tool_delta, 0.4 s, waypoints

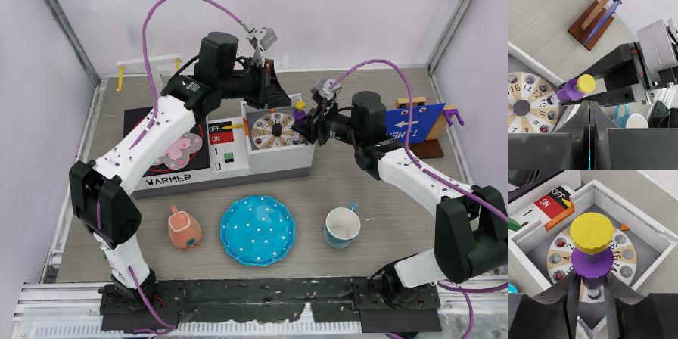R 89 729 567, -78 22 58, 60 -1 80, 20. L 49 626 557, 85 37 39, 53 -47 -71, 0. Camera 938, -3 86 51, 100 3 0

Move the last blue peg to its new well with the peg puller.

R485501506499499501480 L500495520500501500500
